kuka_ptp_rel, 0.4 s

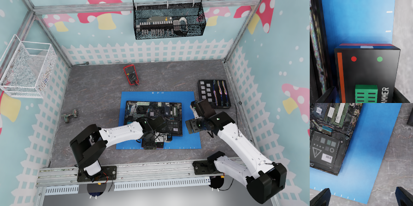R joints 24 59 48 -60 3 9, 202 -224 124, 32 8 -94, 26 -97 0, 90. L joints -61 101 62 -43 4 34, 149 7 26, 0 -16 -99, -100 10 -1, 70. Camera -95 10 948, 47 -3 -88, -6 -100 0

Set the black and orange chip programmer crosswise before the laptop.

R: GRIP(90.2)
L: PTP_REL {A1 1.61, A2 -7.03, A3 7.63, A4 -13.63, A5 0.14, A6 -3.04}
L: GRIP(69.6)
